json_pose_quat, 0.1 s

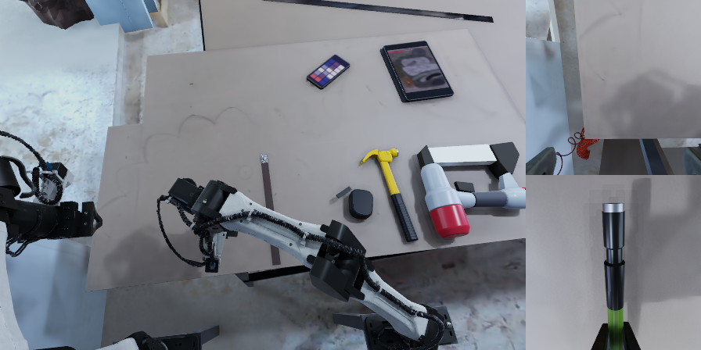R 278 140 43, 4 13 -99, 13 98 13, 10. L 280 420 197, 19 0 -98, 0 -100 0, 92. Camera 80 26 791, 42 -2 -91, -10 -100 -2
{"right": {"position": [0.278, 0.140, 0.043], "rotation": [0.016, 0.067, 0.995, 0.066], "gripper": 0.010}, "left": {"position": [0.280, 0.420, 0.197], "rotation": [0.001, 0.995, 0.000, 0.097], "gripper": 0.092}}

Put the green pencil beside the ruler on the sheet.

{"right": {"position": [0.270, 0.140, 0.041], "rotation": [0.008, 0.056, 0.996, 0.062], "gripper": 0.000}, "left": {"position": [0.279, 0.420, 0.197], "gripper": 0.093}}
